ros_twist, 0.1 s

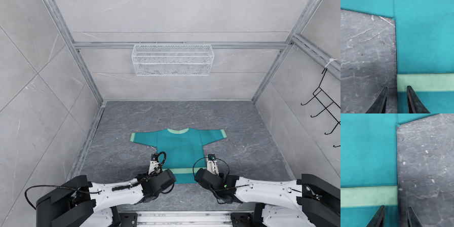R 204 -132 29, 63 -1 -78, 0 -100 2, 30. L 205 134 29, 64 1 -77, 0 -100 -2, 30. Camera -47 64 799, 64 0 -77, 0 -100 0

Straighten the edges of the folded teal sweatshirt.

right_twist: {linear: {x: 0.002, y: -0.036, z: 0.034}, angular: {x: -0.03, y: 0.00, z: 0.01}}
right_gripper: {position: 0.030}
left_twist: {linear: {x: 0.006, y: 0.027, z: 0.044}, angular: {x: 0.00, y: 0.00, z: 0.00}}
left_gripper: {position: 0.029}
